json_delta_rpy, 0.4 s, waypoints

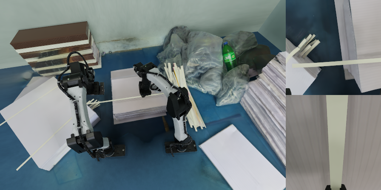R 310 -8 184, -5 16 -99, -100 -9 4, 9. L 276 271 313, 45 -1 -89, 0 -100 1, 94. Camera -186 2 934, 55 -1 -83, -5 -100 -3

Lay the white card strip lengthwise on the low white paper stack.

{"right": {"position": {"x": -2.3, "y": -5.9, "z": 17.1}, "rotation": {"roll": 0.3, "pitch": -1.4, "yaw": 0.6}, "grip": 0.03}, "left": {"position": {"x": 0.0, "y": 0.0, "z": 0.1}}}
